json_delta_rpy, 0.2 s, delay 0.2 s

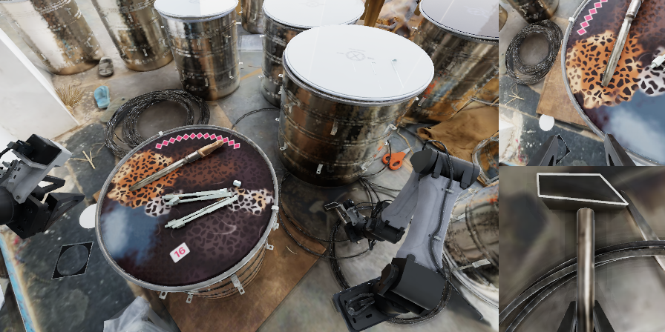R 225 -384 24, 40 3 -91, 7 -100 0, 15. L 343 338 564, 55 -36 -75, -75 -61 -26, 47. Camera 56 61 922, 54 -14 -83, -30 -95 -3

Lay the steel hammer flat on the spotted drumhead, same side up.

{"right": {"position": {"x": 1.3, "y": -1.0, "z": 2.8}, "rotation": {"roll": 0.0, "pitch": -0.4, "yaw": 0.0}, "grip": 0.00}, "left": {"position": {"x": 0.6, "y": 0.0, "z": 0.1}, "rotation": {"roll": -0.1, "pitch": 0.2, "yaw": 0.0}, "grip": 0.50}}
